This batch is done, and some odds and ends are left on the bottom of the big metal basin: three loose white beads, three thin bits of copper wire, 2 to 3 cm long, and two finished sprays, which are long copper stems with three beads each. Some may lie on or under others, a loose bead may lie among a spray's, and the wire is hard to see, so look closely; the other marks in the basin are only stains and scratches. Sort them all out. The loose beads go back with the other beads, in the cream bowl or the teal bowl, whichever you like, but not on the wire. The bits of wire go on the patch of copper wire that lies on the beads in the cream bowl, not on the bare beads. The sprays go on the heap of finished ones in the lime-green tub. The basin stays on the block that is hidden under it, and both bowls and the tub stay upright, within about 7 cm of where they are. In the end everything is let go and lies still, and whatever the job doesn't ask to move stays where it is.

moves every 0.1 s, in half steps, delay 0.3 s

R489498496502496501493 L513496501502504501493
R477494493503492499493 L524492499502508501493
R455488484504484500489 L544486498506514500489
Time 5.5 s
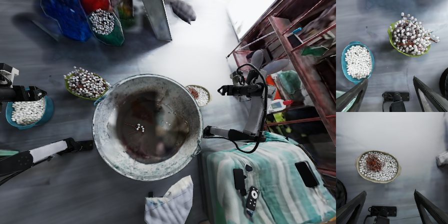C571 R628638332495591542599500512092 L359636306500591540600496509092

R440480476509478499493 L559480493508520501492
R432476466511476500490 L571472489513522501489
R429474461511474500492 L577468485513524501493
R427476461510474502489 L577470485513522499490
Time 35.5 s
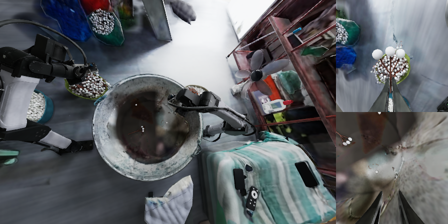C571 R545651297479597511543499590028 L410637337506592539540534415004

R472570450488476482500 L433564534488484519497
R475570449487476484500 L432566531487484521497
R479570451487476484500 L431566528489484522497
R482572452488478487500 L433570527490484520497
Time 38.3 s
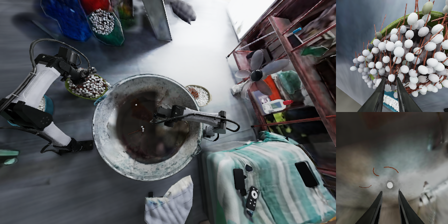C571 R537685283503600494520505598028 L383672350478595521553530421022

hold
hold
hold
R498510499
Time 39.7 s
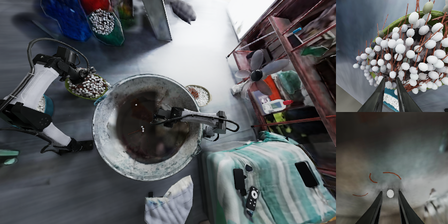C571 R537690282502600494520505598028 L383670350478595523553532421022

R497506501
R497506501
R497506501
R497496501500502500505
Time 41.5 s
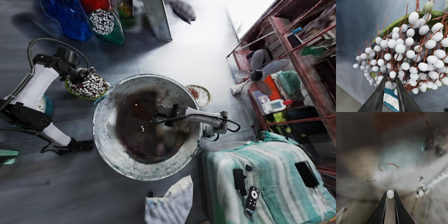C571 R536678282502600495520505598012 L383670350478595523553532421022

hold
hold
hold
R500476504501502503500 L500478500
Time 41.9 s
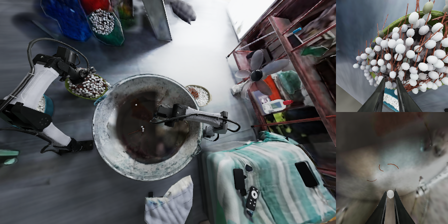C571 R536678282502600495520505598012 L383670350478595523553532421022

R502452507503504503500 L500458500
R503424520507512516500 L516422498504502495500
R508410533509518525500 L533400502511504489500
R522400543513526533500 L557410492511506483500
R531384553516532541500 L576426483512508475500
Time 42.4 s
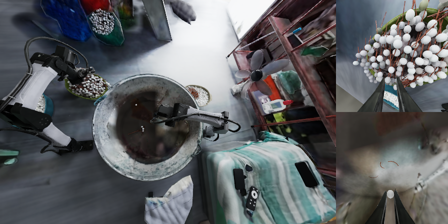C571 R536674282501600495521505598012 L383666348477595521553530421022

R538388551517530539500 L582446477510510476500
R537404547515528534500 L576444472510508476500
R533424541513526527500 L562442475513506479500
R534430539512524524500 L555444475513504479500
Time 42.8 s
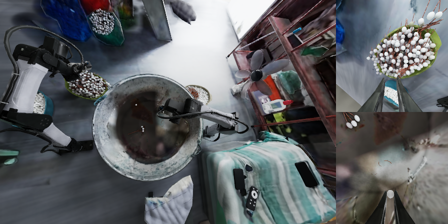C571 R540660287486599500532504595012 L388654346484595526553531421022

R538424541512524524500 L553448474512504481500
R541414542513526527500 L555452475509504482500
R533432530511520521500 L542466480506504485500
R539436531512520520500 L543464478506504485500
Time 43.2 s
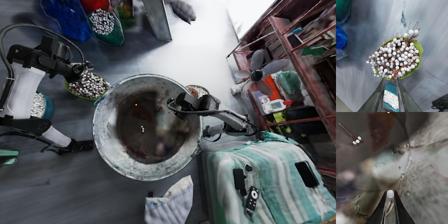C571 R545649292474596508543505590012 L396647342493595531553530420022

R546438535510522519500 L544458475508504484500
R557430542511526521500 L553450469509506482500
R545442528510520519500 L542460476508504486500
R548444530510522519500 L548454472508504484500
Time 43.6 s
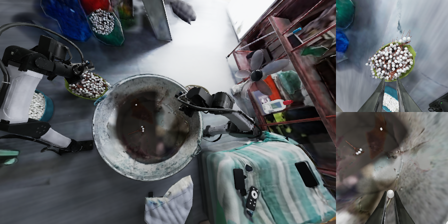C571 R549639297464592515552506585012 L401643340499594533553529420022

R556446537508526518500 L559446465512506481500
R566448545508530518500 L572432455513508477500
R569450542508530518500 L573424451517508474500
R554462528506520513500 L555438464513504479500
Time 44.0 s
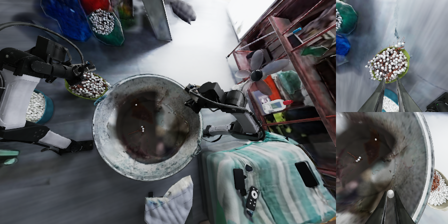C571 R556631302458588523561508579012 L407639336505593537553529420022

R554474526503522510500 L554442466511504478500
R561484531501526509500 L560442463511506478500
R549488524502520507500 L549452468507504481500
R554500521498522506500 L551448464508506480500
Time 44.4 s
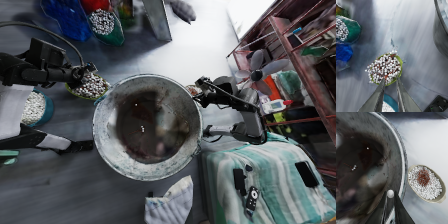C571 R565625310457584533572510569012 L416630329514589543552530420022

R561516526495524502500 L554444461508506480500
R571532532489530500500 L567444449506508479500
R570540530487530499500 L570446444506508479500
R564546528486528499500 L568458441502508479500
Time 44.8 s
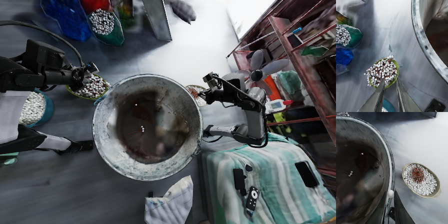C571 R574623315459583539580512558012 L424625325522586546552529420022

R561552526486528499500 L567466440501506481500
R556558527484526498500 L567476440498506484500
R555562524484526498500 L568484443496506488500
R551564522482526497500 L566496448495504491500
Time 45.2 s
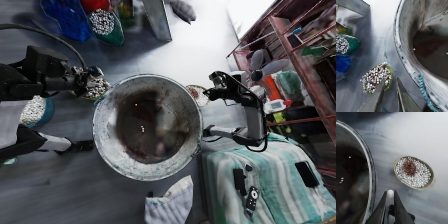C571 R585629321468586539590514542012 L435620317532583546549527417022

R548568521480524496500 L565508450493502495500
R545570522480524496500 L561524455489502500500
R544578526478524496500 L559540459487500506500
R544584526476524495500 L558558463485500511500
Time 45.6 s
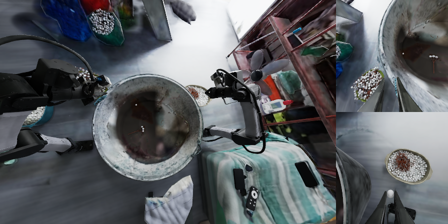C571 R594639325477591535596514526012 L446618307539582541545522413022

R544584524476524495500 L558570463483500515500
R547582523476524495500 L555576464483500517500
R549582522476524495500 L551576462483500517500
R550582520477526493500 L550580462483500517500
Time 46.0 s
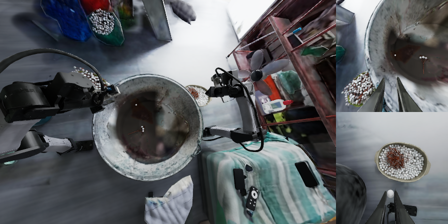C571 R601649329484595528598513511012 L454622298541584535541517411022

R551582518477526493500 L548580461483498515500
R553582519477526493500 L548582461483498515500
R557582518477528493500 L546582460483498515500
R559582515477528493500 L542586459481498514500
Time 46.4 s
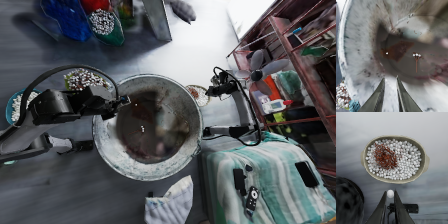C571 R608660333489598518599512497012 L462632291536590526538512408022

R558582512477528493500 L540586458481498514500
R555584509479528494500 L537588455479498515500
R551588507479526494500 L537588450476500516500
R543586500481522495500 L532590446473500519500
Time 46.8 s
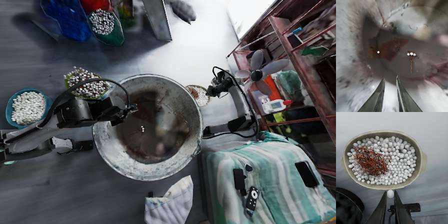C571 R615671337493599508598508481012 L468642285530593519537507407022

R536582497485518494500 L529590443470500521500
R527570491489512496500 L524590439468500526500
R520560487491508496500 L517590436467500528500
R517544485493506497500 L517564453475500520500
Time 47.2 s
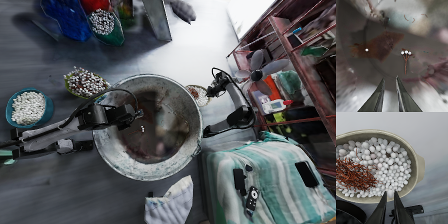C571 R622683340495600500595505469012 L472654279523597510537501407022

R512536485493504497500 L514550458479500515500
R511532487493504495500 L512544464481500514500
R511532487493504495500 L513546462483500515500
R511530487493502497500 L513542467485500511500
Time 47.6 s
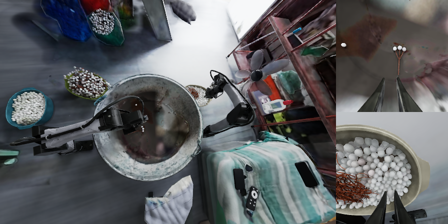C571 R623689341496600498594503465012 L474665272511599497537493407022

R510524487494502498514 L512536475488500508500
R510522487494502498512 L506534479491500507500
R510520487494502498506 L505538481492502510500
R510518487 L504542480492502510500
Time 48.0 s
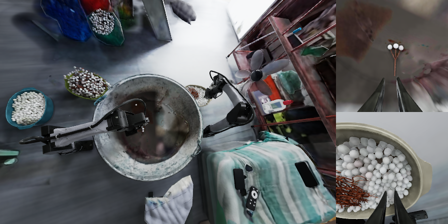C571 R623691341496600498593503464015 L475670269506599490538489408022

R510518487 L505542481492502510500
R508514490 L505544481492502510500
R506508496 L505542483493502508500
R503504497 L504536484494500509500
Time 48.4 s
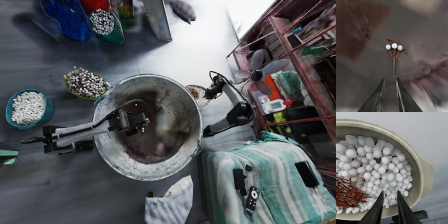C571 R624692340496600497593502464024 L475673268505599489538488408022

R501502498 L502530484494500509500
L504524484495500507500
L503524486495502507500
L503524486495502507500
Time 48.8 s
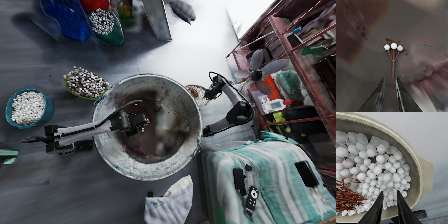C571 R625693339497600495593501463024 L475675268504599487538487409022

L503524486495502507500
L504522489496502505500
L503514493
L501506496
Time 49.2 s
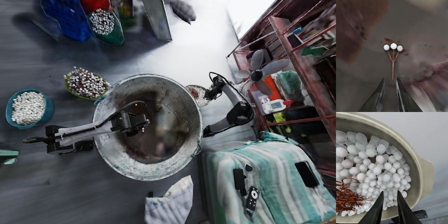C571 R625693339497600495593501463024 L475676267503599487538487409022

hold
hold
hold
hold
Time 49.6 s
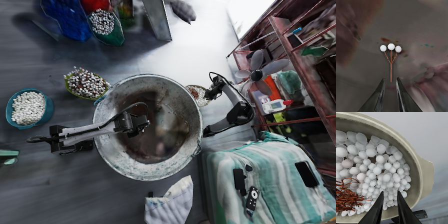C571 R625693339497600495593501463024 L475678266501599485538486409022

L500508500
L498516499
L496524499
L496526499499500502500
L497522497
L499520497
L499518497
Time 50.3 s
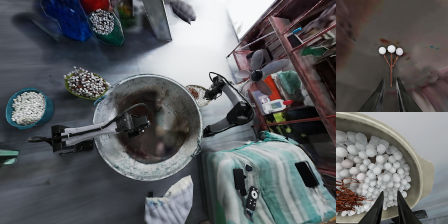C571 R625693339497600495593501463024 L475682266501599485538486409022

L499514497
L499506497
L498506499
L499506497500500500478
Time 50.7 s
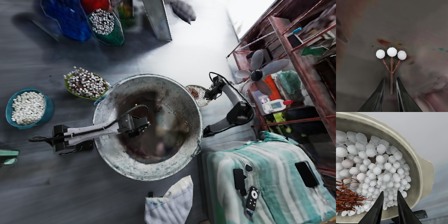C571 R625693339497600495593501463024 L475687265500599485538486409022

L498506499500502500478
L495506502503500503495
L491506505
L491506505
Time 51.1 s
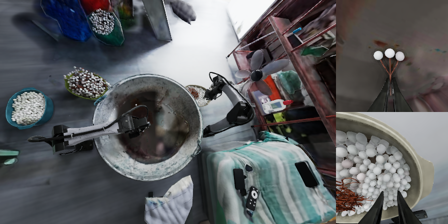C571 R625693339497600495593501463024 L476687264502599483538484409004

L491506505
L493496506
L491486505
L495466507
L498446506
L512424509504500495498
L520410510504500489498
L520432508504500489498
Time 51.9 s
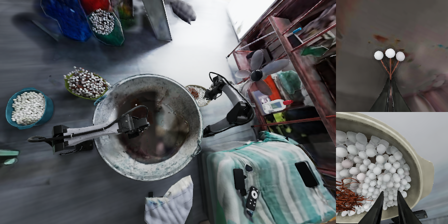C571 R625693339497600495593501463024 L474685264498599483538485409003

L519460507504500491498
L512478507502500494498
L510482506502500494498
L510478506503500493498
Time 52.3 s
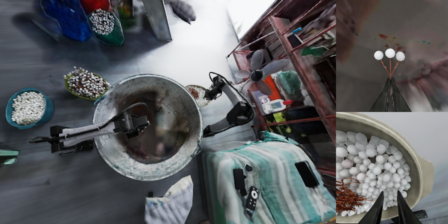C571 R625693339497600495593501463024 L475676264499599484538486409003

L510476506503500493498
L509480506502500494498
L505486504
L501494503
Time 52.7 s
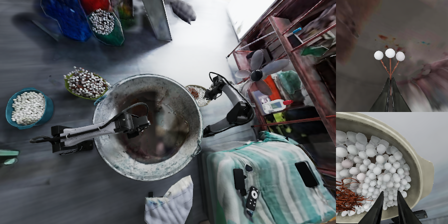C571 R625693339497600495593501463024 L475676264499599484538486409003

hold
hold
R500480500 L504480506502498494498
R500458500 L510462508504496489498
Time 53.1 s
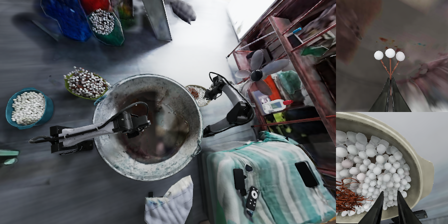C571 R625693339497600495593501463024 L476674265501599485538486409003

R491430505506492500500 L518454516508492480498
R482410512513484499500 L518454520508490475498
R480410512517482500500 L513454520508488473498
R467406506523470501500 L507448526510484470498
R457402500525462501500 L501450530511482466498
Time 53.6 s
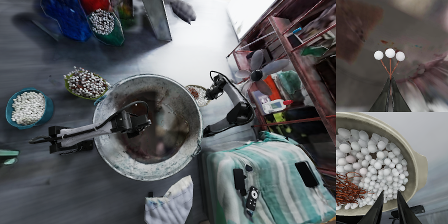C571 R624689338497600492593500464024 L478671266505599487538486409003

R460418497522464500500 L496462526508484473498
R456418498525460501500 L491462529508480473498
R452418492525456501500 L494460532510478470498
R461428491521464502500 L488468525507482477498
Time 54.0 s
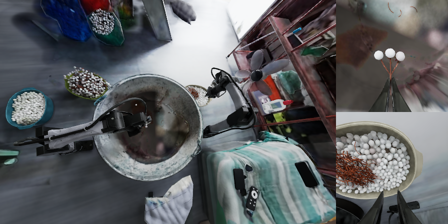C571 R620678338498600499597502475024 L482664269524597493541484410003

R457420489523462501500 L482456529508478475498
R450416485525456501500 L483448536508474469498
R437404479529450503500 L472420549508466469498
R436394477533448504500 L458398557507460472498
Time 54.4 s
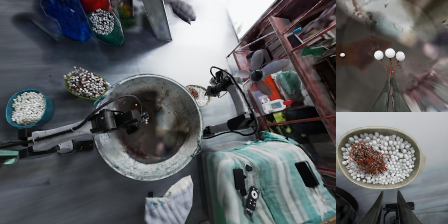C571 R614670336497600506600503493024 L483660274539592501546481413003

R436394477534448507500 L446382560503456482498
R437398475532448506500 L439370562500454489498
R436400472532448506500 L434372564500456489498
R436402471532448506500 L437394566498458488498
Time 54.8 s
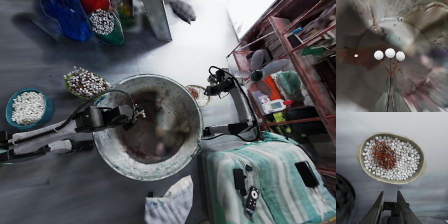C571 R606658334494598516599503516024 L479649280549587511557478421003

R440402468534448507500 L441434563495460491498
R442404466534450507500 L446448560496464490498
R442408462532448506500 L446454554495466485498
R441412459532448506500 L445454551496468483498
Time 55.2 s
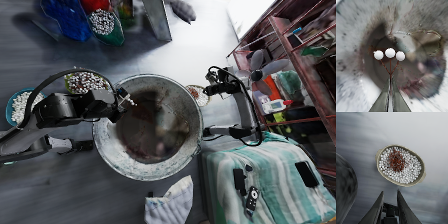C571 R596646332486595528592501540024 L467629289549584522572474436003

R440420457530448505500 L442456548497468481498
R439424454528448505500 L440450543497470480498
R436432451527446502500 L435448539496470477498
R434442448523444501500 L431442533498470473498
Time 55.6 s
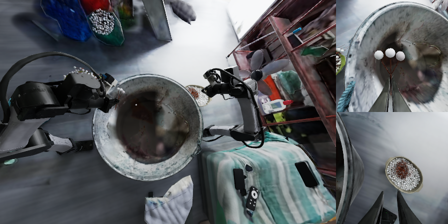C571 R587634328476590537579496561024 L458622299548582530582469451003

R433460446520444497500 L428446530498470473498
R433474448517444494500 L427450527497470475498
R431492451513446490500 L426464529494468478498
R430502453511446487500 L427476531493468480498
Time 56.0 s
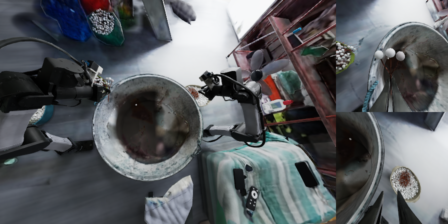C571 R576626323465585540560488579024 L447617308548579537587462468003

R435516453508446484500 L430492530490468483498
R439522454507446483500 L431506527488470487498
R445530455507448481500 L438524527484472492498
R447538453505448481500 L441536528483472495498
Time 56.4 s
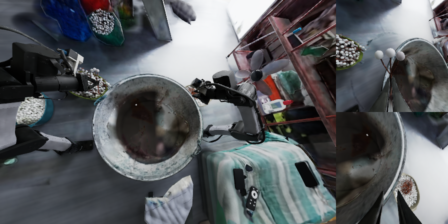C571 R564627316460585533536482592024 L435614316546576545588454487003

R452546453504448480500 L446544528480474496498
R455558456501450477500 L447552526479474498498
R455566456501450477500 L448558527478476500498
R456568454500450478500 L450564528478476500498
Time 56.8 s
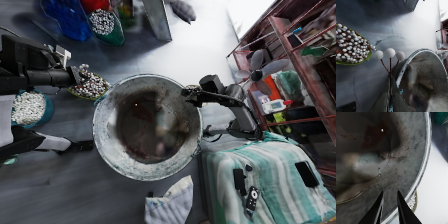C571 R555632310461589524509478597024 L424618322539579547588453506003

R457568455499450480500 L450564530478476500498
R459568456497452480500 L451570532478476500498
R460570454497450480500 L450572534478476500498
R460570454497450481500 L450572534479476498498
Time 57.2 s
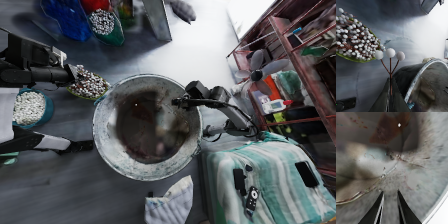C571 R547643304469594515484479597024 L414626326531584543586456524003

R460570454496450483500 L448572533481474499498
R460570454496450483500 L447572531481474499498
R460570454497448481500 L448572529482472497498
R462572455497446481500 L446574528482472497498
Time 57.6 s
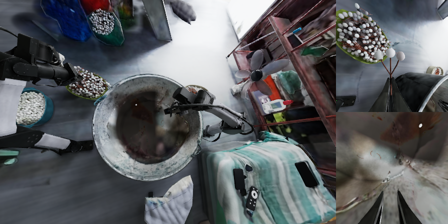C571 R540654299477597508461483591024 L405636332525589539582460540003

R462570455498448484500 L447576526482472497498
R461566457497448486500 L445576525482472497498
R465568458496452488500 L446580522483472495498
R469564464497458490500 L452578518484474496498
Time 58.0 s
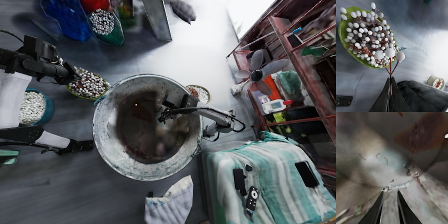C571 R534666294488599502440491579024 L397645337520592535575463555003

R478542474497468497500 L467562508488482497498
R490538477497476497500 L477556504490486498498
R495540481495482496500 L480550503492490499498
R499546480496484494500 L480552501492490499498
